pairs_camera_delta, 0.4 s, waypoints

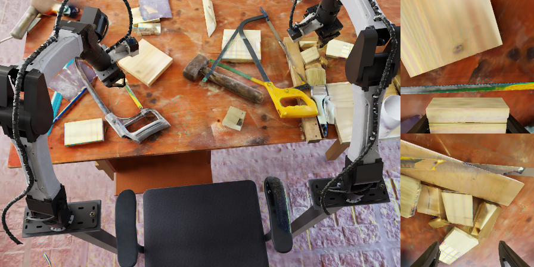R 357 -298 1097, 1 37 93, -41 -84 35, 65. L -255 -177 1085, 24 27 93, 53 77 -36, 73. Camera 983, -2 -41 -91

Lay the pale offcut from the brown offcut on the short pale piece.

R: position x=+0 y=+10 z=+1 rotation rx=-2.5 ry=-0.1 rz=-0.6 grip=-1 | L: position x=+0 y=+2 z=+2 rotation rx=-0.5 ry=-0.3 rz=+0.1 grip=-42
